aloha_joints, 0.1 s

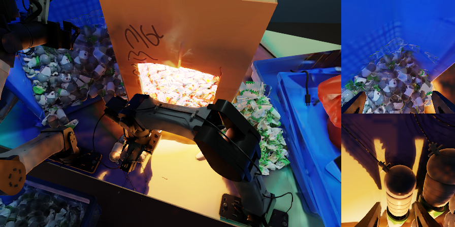R joints 75 120 90 -59 0 -98, 100 75 404, 1 1 -100, 12 99 1, 48. L joints 20 50 65 -47 14 11, 270 361 687, 86 4 -51, 3 -100 -2, 92. Camera -131 -88 1107, 47 15 -87, 30 -95 0
[0.341, 0.874, 1.137, -0.824, 0.253, 0.185, 1.00, 1.316, 2.099, 1.574, -1.034, 0.001, -1.703, 0.52]

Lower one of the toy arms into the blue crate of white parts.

[0.341, 0.874, 1.137, -0.824, 0.253, 0.185, 1.00, 1.316, 2.101, 1.546, -1.027, -0.002, -1.702, 0.51]
